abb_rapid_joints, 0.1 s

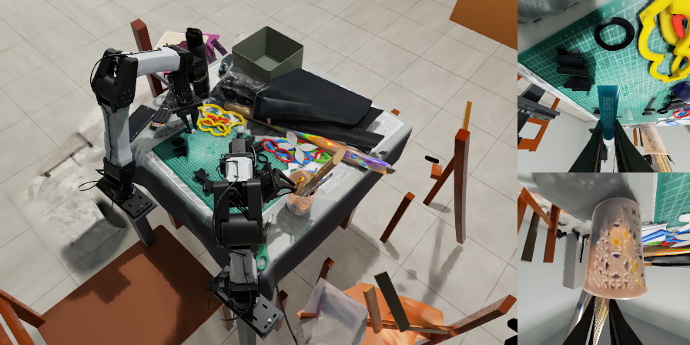R joints 44 89 53 -44 61 -105, 302 -173 135, 66 -57 -48, 63 77 -5, 18. L joints 7 107 81 -77 19 -54, 295 245 91, -18 -34 -92, 90 -44 -1, 17. Camera -228 -502 1060, 44 38 -81, 66 -75 0
T_ROB_R: MoveAbsJ [43.5,89.4,52.8,-43.6,60.8,-104.7], vmax, fine, tool0;
T_ROB_R: g_MoveTo 17.7;
T_ROB_L: MoveAbsJ [7.4,107.4,80.8,-76.9,18.6,-54.3], vmax, fine, tool0;
T_ROB_L: g_MoveTo 17.1;

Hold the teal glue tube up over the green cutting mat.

T_ROB_R: MoveAbsJ [48.0,91.7,60.7,-59.4,60.1,-90.6], vmax, fine, tool0;
T_ROB_R: g_MoveTo 16.6;
T_ROB_L: g_MoveTo 14.4;
